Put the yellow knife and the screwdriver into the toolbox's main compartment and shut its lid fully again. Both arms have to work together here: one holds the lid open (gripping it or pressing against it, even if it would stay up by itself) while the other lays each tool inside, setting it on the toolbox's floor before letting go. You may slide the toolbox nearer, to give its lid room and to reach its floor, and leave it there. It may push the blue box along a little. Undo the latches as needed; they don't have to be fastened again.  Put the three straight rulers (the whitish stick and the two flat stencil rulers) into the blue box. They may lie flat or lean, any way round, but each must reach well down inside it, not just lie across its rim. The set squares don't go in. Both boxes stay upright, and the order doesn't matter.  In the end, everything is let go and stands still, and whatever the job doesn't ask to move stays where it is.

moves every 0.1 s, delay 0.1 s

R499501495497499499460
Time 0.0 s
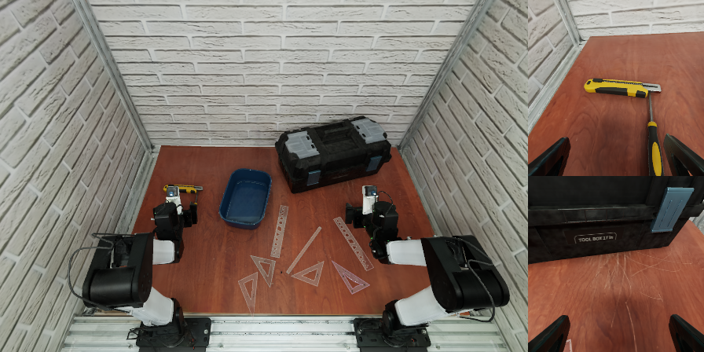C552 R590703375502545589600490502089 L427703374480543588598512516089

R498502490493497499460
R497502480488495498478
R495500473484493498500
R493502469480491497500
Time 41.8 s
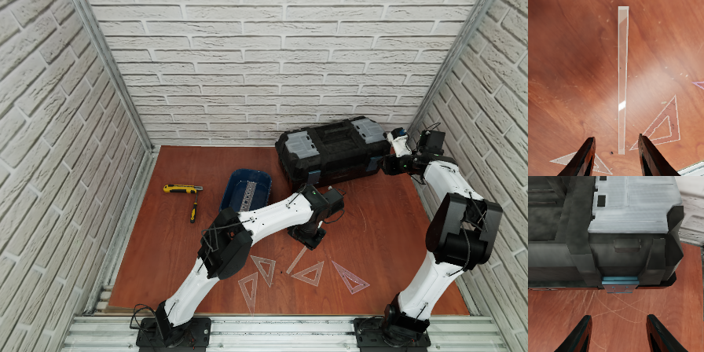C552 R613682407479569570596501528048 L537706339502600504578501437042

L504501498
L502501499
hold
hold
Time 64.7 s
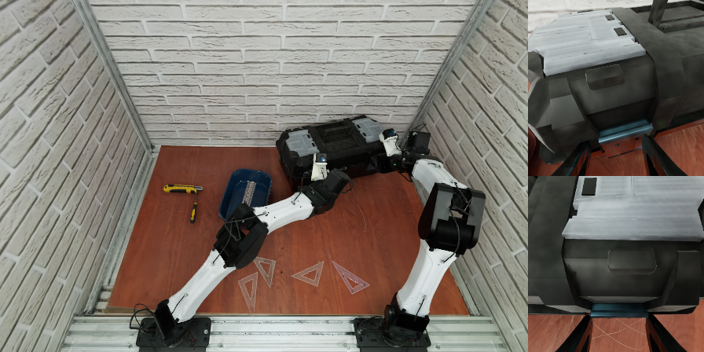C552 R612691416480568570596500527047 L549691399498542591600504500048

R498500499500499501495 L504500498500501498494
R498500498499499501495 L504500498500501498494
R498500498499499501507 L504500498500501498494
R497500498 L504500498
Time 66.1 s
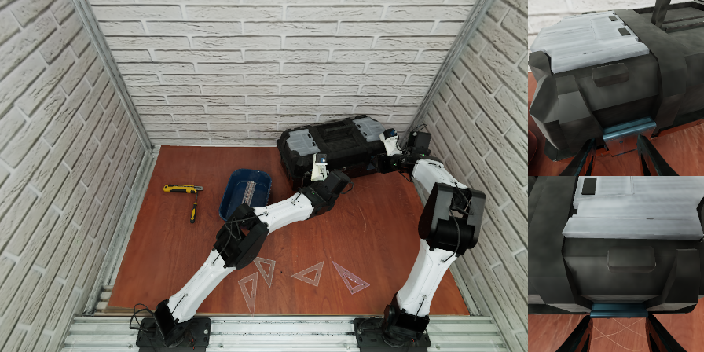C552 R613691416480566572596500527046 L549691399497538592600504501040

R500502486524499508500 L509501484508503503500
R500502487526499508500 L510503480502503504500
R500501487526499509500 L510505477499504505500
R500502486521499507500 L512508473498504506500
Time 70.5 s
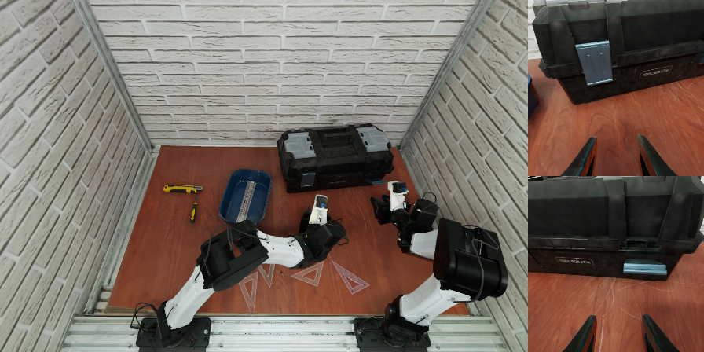C552 R605699378476535590597505524039 L548699367514532594599503484039

hold
R503496505500502500531 L500494509499497499532
R505493509499504499531 L499489517497494499532
R509490515497507497516 L498482529495490499517
R510488519495508497500 L494481536494487499500
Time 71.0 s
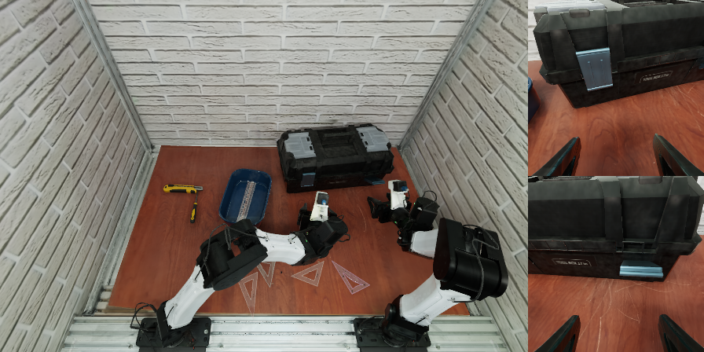C552 R606698380478536591597504522069 L549695370512532594599502487069

R510488517495508497500 L491492532492487502500
R508494521495508498500 L488506530490487505500
R506503522495507498500 L487519527488487509500
R503506518496505499500 L488529518488489510500
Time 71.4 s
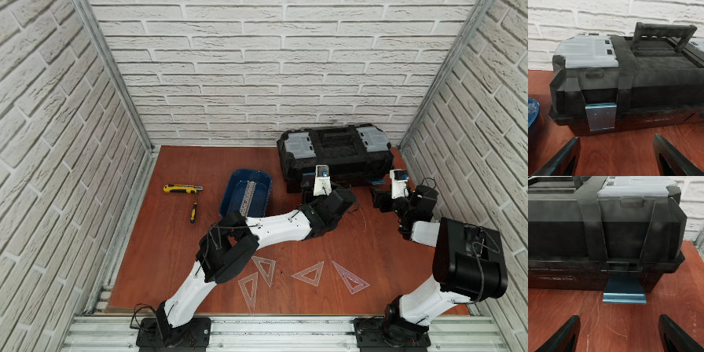C552 R609694387485539591599501516069 L550680382504533594600492498070

R501514517496504501500 L487531518490491510500
R500517516496503501500 L487532517491492509500
R498516518497502502500 L489530519493493508500
R498510514 L491529515494494507500
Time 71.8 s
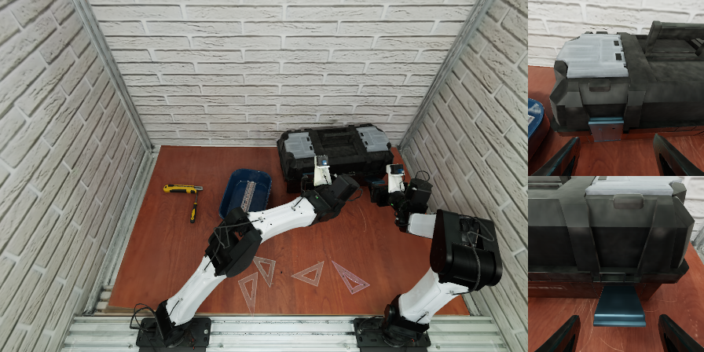C552 R609696393488542590599499514069 L548680389496539592600495506070

R499505508 L492530512495496507500
R500502504 L494530509495498506500
R500501504 L496530509496498505500
R499501504 L497529509496499505500
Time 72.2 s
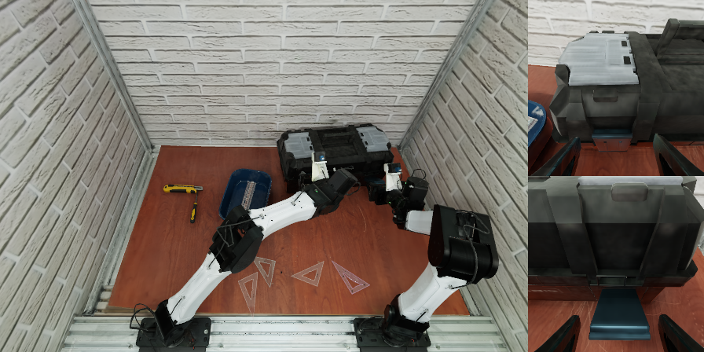C552 R609698395488543590599500513069 L546682393492541591599497510070

R499501503 L498529510497499504500
R499500502 L499529509497500504500
R500499502 L500528510497500504500
R501498502 L501526508497500503500
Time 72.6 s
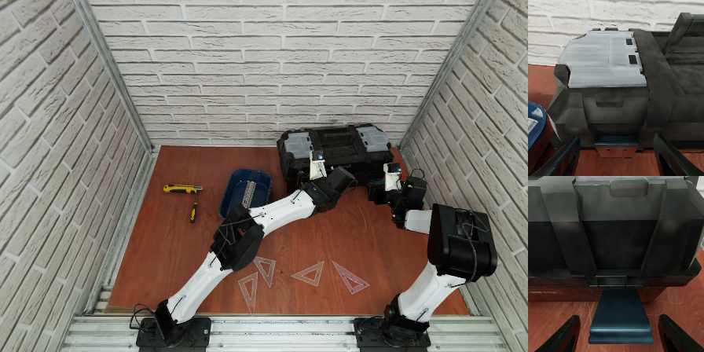C552 R609699395488543589599501512069 L545684396491541591599498511070

L502523506497500503500
L502522503497500503500
L502522502497500503500
L501524501497500504500
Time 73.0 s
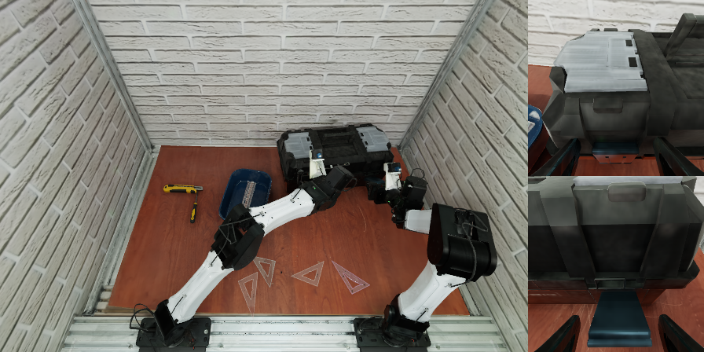C552 R609698396488542590599501512069 L545684397491541591599497511070

L500526501497500504500
L500523501497500504500
L500515500498500503500
L499505500
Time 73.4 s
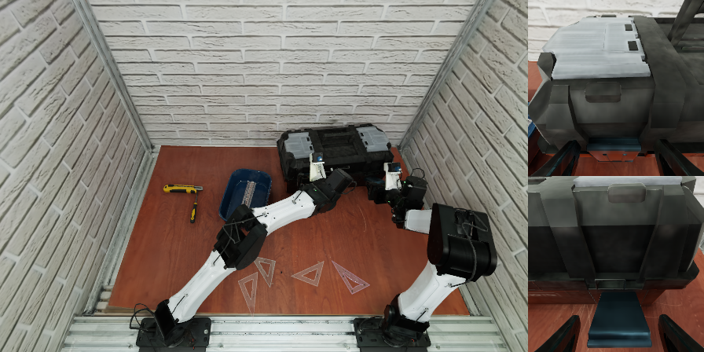C552 R609698396488542590599501512069 L546689397490543590599501511070

hold
hold
R500500499500500500495 L499500501500500500495
R500500499500500500495 L499500500500500500495
R500500499500500500494 L499499500500500500494
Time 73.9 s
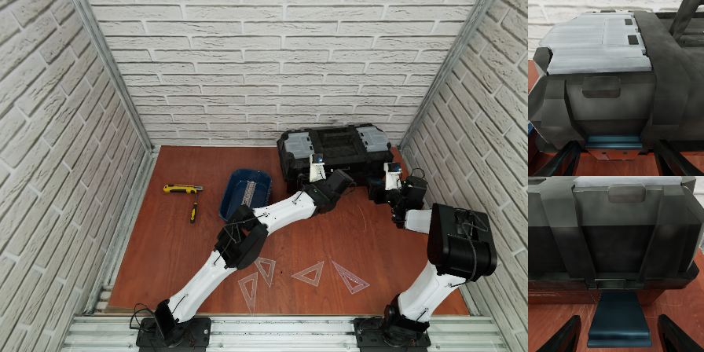C552 R609698396488542590599501512067 L546690397490543590599501511067

R500500499500500500494 L499500500500500500494
R500501499500500500494 L499500500500500500494
R500500499500500500494 L499500500500500500494
R500501499500500500494 L499500500500500500494
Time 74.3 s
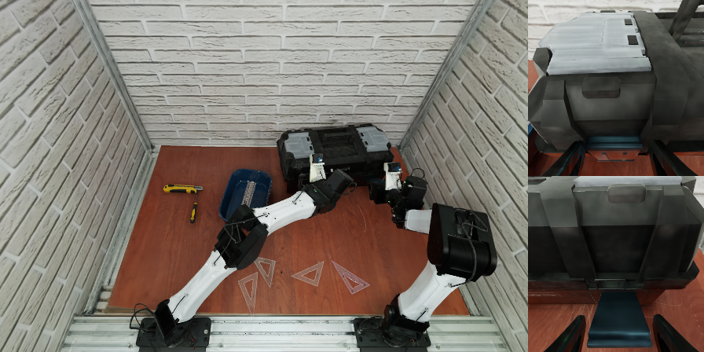C552 R609698396488542590599501512058 L546690397490543590599501511059

R500501499500500500494 L499500500500500500494
R499501499500500500494 L499500500500500500494
R500501499500500500494 L499500500500500500494
R500501499500500500494 L500500500500500500494
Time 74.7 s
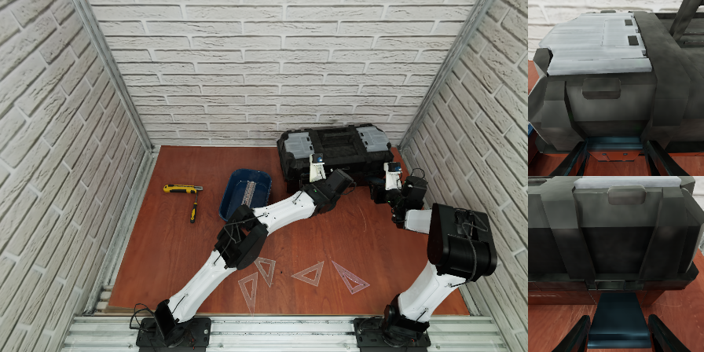C552 R609698396488542590599501512050 L545690398490543590599501511050

R499501499499500500494 L501500499500500500494
R500502499499500500494 L501500499499501500494
R500502499499500500495 L501500499499501500495
R500502499499500500495 L501500499499501500495
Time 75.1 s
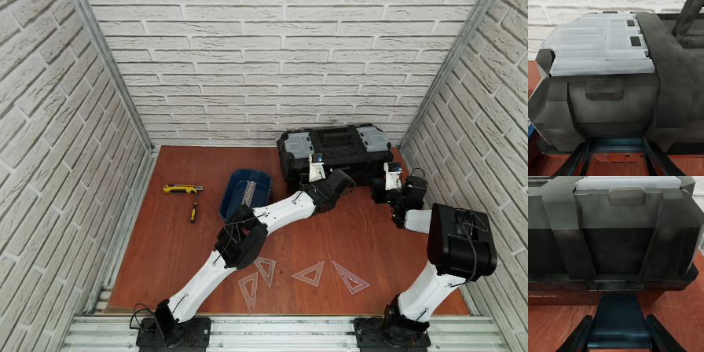C552 R609698396488542590599501512046 L545690398489543590599501511048

R500502499499500500507 L501500499499501500507
R500502499
hold
R500502499
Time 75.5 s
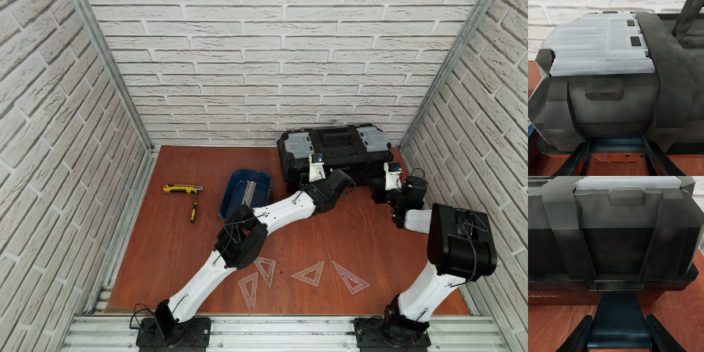C552 R609698396488542590599501512046 L545690398489543590599501511048

R500502499 L501500495508500501500
R500502499 L502500491516500502500
R500502499 L502501488515500502500
R500502499 L501501487512498502500
L501502486506498502500
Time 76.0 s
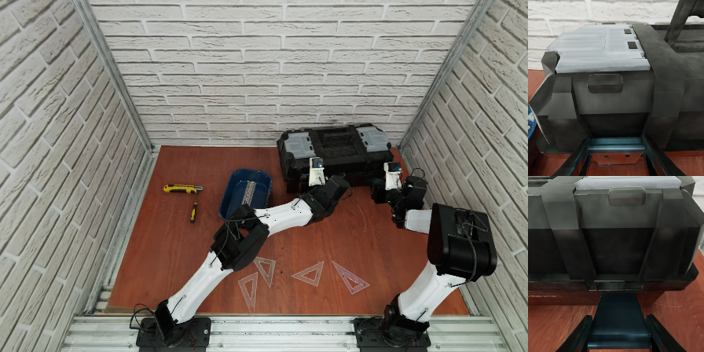C552 R609698396488542590599501512046 L545690397491532594600500509048

L501504484503498502500
L501507480
L501509477
L501511476
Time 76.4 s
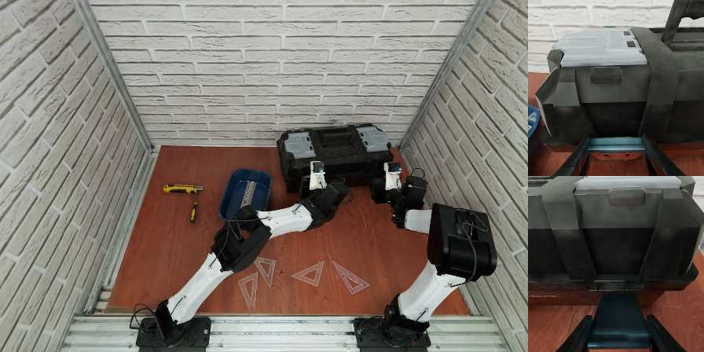C552 R609698396488542590599501512046 L546691394490528595600501510048

L501511478
R498501494 L499508478
R497502489 L498505477
R495502479 L495502470
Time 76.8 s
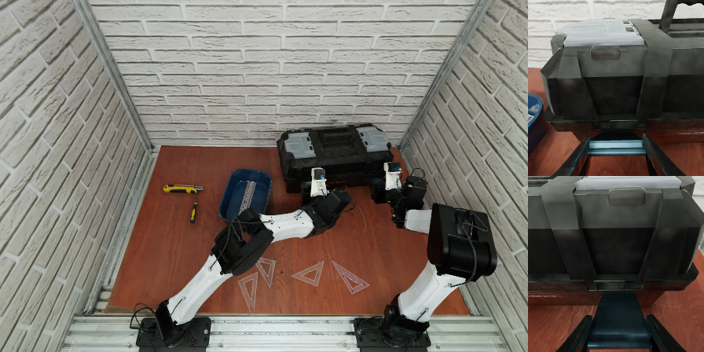C552 R609698396488542590599501512046 L546694389490528595600502510048

R493502471 L492498466
R492500466 L491495461501497500500
R491499467 L491494460502496500500
R491499468 L490492461502496500500
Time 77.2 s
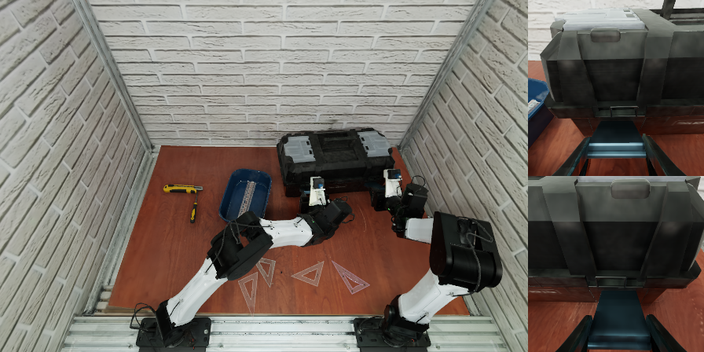C552 R607699388490543590599500511047 L544696381491530595600502509048

R490498468 L490491461503496500500
R490498468 L489489461503496501500
R490497468501497502500 L489488460503496501500
R492496478502497502500 L491487471504496501500
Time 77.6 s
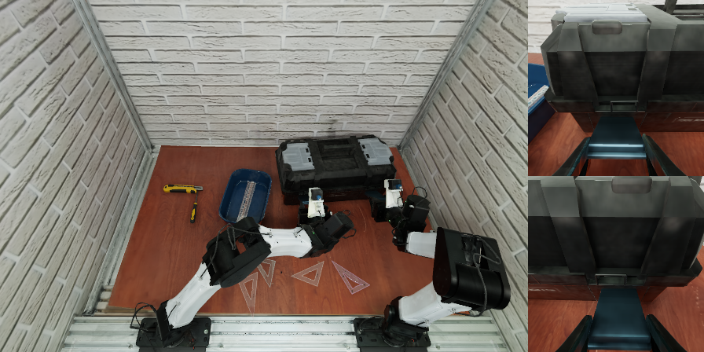C552 R605699377491544590599499511047 L542697371491532594600501509048

R490496481502497502500 L491486473504496501500
R490495482502497502500 L491486475504496501500
R490495481502497502500 L491485473504496501500
R492495486502497502500 L492485478505496501500
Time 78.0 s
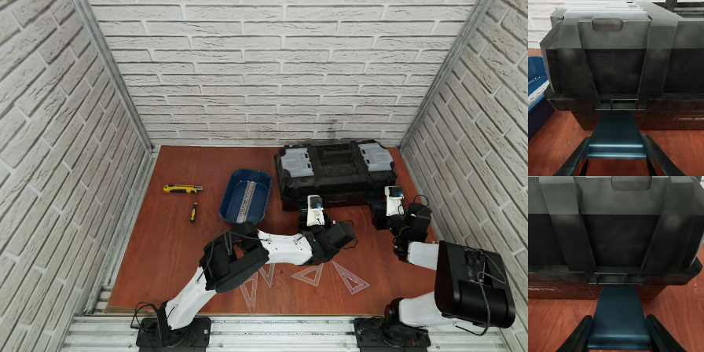C552 R604700371491544589599499511047 L541697364491533594600500509048

R492495489502497502500 L492485481505496502500
R493494490502496502500 L492484483505497502500
R492495489502497502500 L493484483505497502500
R492495489502496502500 L493484483506497501500
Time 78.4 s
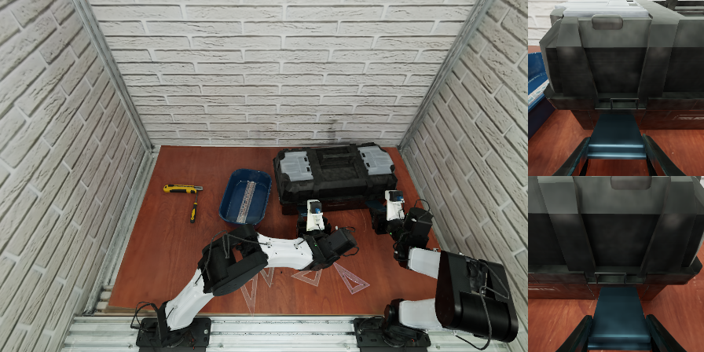C552 R603700367491544589599499511047 L540698360491533594600500510048

R492495490503496502500 L493484483506497501500
R492495489503496502500 L493483483506497501500
R492494491503496502500 L493483485505497501500
R492494494502496502500 L494483488505497502500
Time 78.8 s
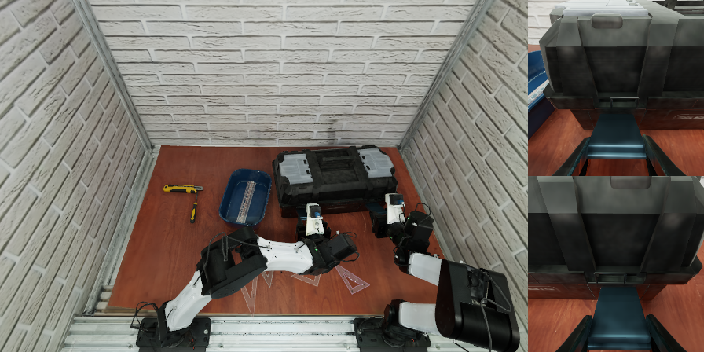C552 R602700364491544589599499511047 L540698357491533594600500510048

R493494497502496502500 L494483491506497501500
R493494498503496502500 L495483493506497501500
R494494499503496502500 L495483493506497502500
R494494499503496502500 L495483493506497502500
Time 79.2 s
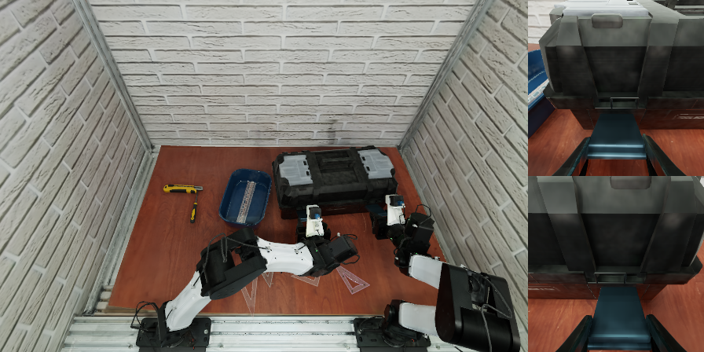C552 R602700364491544589599500511046 L539698356491533594600500510048

R494494499503496502500 L495483494506497501500
R494495500503497501500 L495483495505497501500
R494495501502497501500 L495484497505497501500
R496495502502498501500 L495484499505497501500
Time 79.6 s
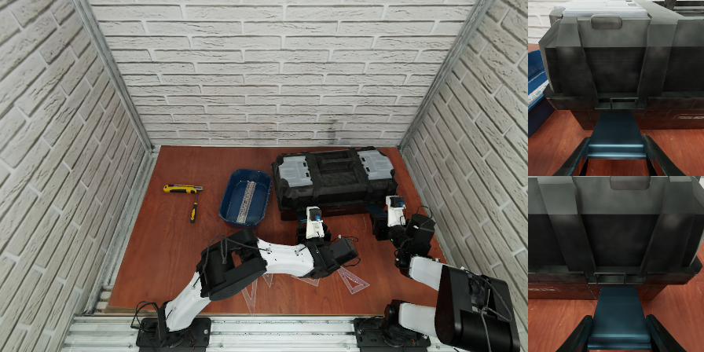C552 R602699363489544589599500512046 L539698355490533594599501510048

R497495503 L496484500505497501500
R498495503 L496485501505498501500
R498495503 L497486501505498501500
R499495503 L497487501505498501500
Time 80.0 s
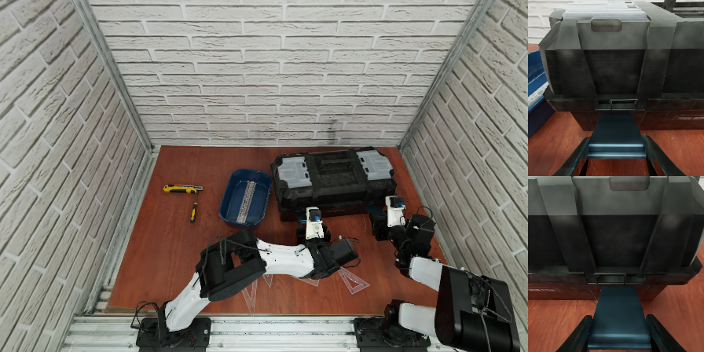C552 R601699362488544589599501513047 L539697354490532594599501511048

R500496503 L498489502504498501500
R501496503 L499493502503498500500
R501496503 L500494502
R501496503 L500495502
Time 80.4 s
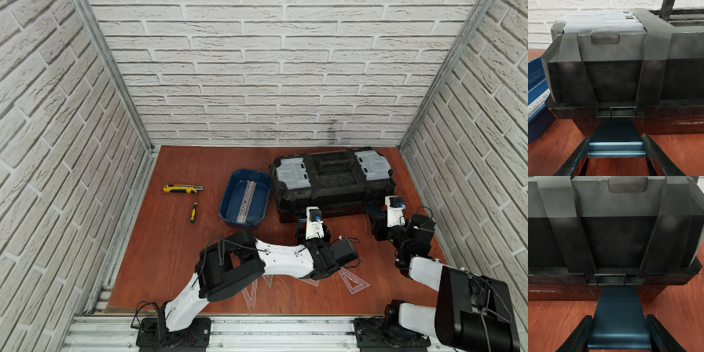C552 R601699362487543589599501514047 L538695354488530595599502511048

R502497503 L500495502
R502497503 L500496502
R502497503 L501496502
R502497503 L501496502
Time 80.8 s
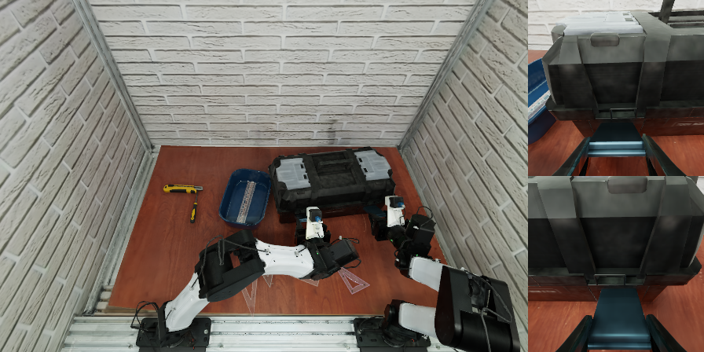C552 R600699363487543589599502514047 L538695354488529595599503512048

R502497502 L501497502
R503497502 L501498502
R503497502 L501499501
R502498502 L501499501
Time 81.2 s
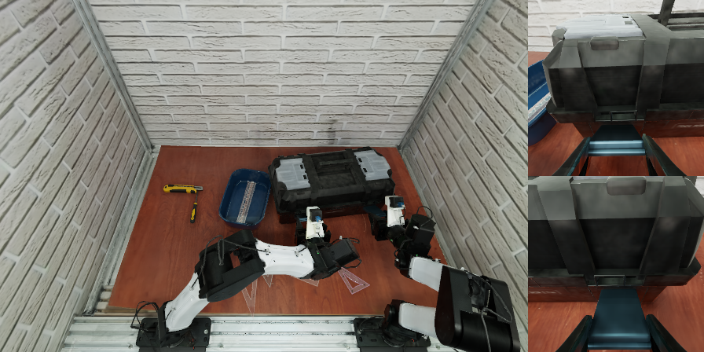C552 R600699363486543589599502514047 L538694354487528595599503512048

R502498502
R503498502
R503498502
R502498501
R502498501
R502499501
R502499501
R502499501
R502500500
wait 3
R501500500500500499514
R501500500500500499510
R501502499499500500505
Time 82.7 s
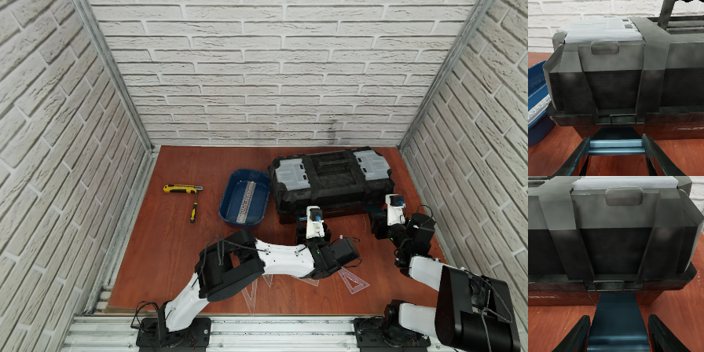C552 R601696364487540591599500514054 L538694354487528595599503513048

R499512493496500501500
R498516491494500501500
R498515491494500501500
R498515492494500501500
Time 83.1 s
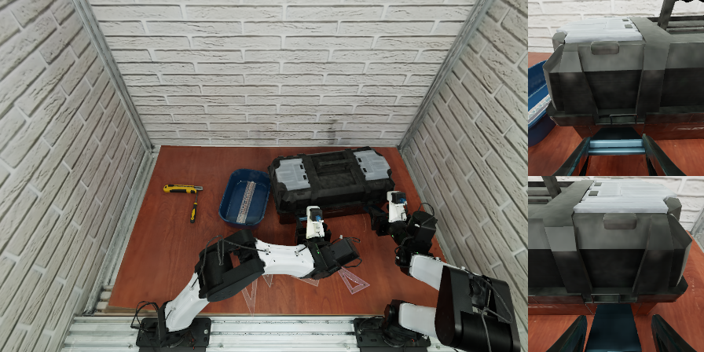C552 R601694365488538592599499513057 L538694354487528595599503513048

R499512487495500501500
R500505484497500501500
R502495478
R502486475500500502500
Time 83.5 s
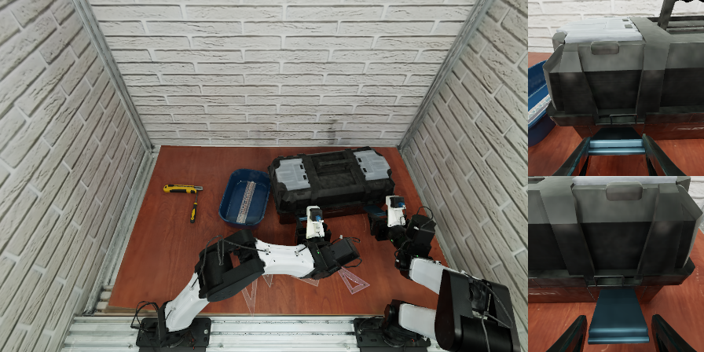C552 R601698362488542590599501513057 L538694354487528595599503513048

R497481481498501509500
R490482488494502517500
R486484496491504523500
R487477503492506527500
